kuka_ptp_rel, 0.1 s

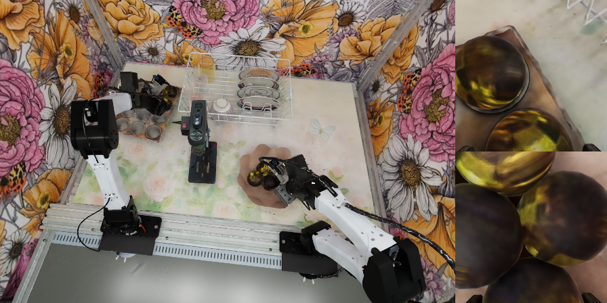R joints 29 57 28 -39 5 -18, 188 -220 48, 36 9 -93, 69 -70 20, 65. L joints 9 120 77 -11 30 34, 508 303 53, 59 -41 -70, -58 -82 0, 69. Camera -133 -23 895, 46 3 -89, 10 -99 2

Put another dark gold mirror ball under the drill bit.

R: PTP_REL {A1 -0.09, A2 -0.20, A3 -0.16, A4 0.13, A5 -0.05, A6 0.03}
R: GRIP(59.9)
L: PTP_REL {A1 0.01, A2 0.01, A3 -0.08, A4 0.17, A5 0.08, A6 -0.06}
L: GRIP(68.1)
